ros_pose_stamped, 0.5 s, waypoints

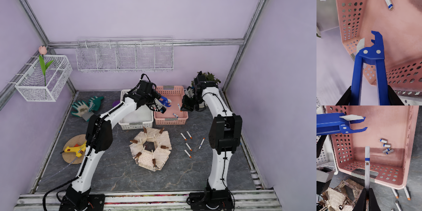R 441 -199 149, 18 49 -86, -5 -86 -50, 6. L 547 -63 131, 59 -51 -63, -30 59 -75, 47. Camera -136 -53 874, 64 -1 -77, -2 -100 0
right_pose: {position: {x: 0.4406, y: -0.1992, z: 0.1487}, orientation: {x: -0.962, y: 0.048, z: -0.082, w: 0.256}}
right_gripper: {position: 0.0060}
left_pose: {position: {x: 0.5466, y: -0.0634, z: 0.1312}, orientation: {x: -0.268, y: 0.862, z: -0.365, w: 0.229}}
left_gripper: {position: 0.0474}

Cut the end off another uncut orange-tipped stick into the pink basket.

right_pose: {position: {x: 0.4579, y: -0.1669, z: 0.1219}, orientation: {x: -0.952, y: 0.076, z: -0.056, w: 0.290}}
right_gripper: {position: 0.0000}
left_pose: {position: {x: 0.5466, y: -0.0634, z: 0.1311}, orientation: {x: -0.268, y: 0.862, z: -0.364, w: 0.228}}
left_gripper: {position: 0.0459}
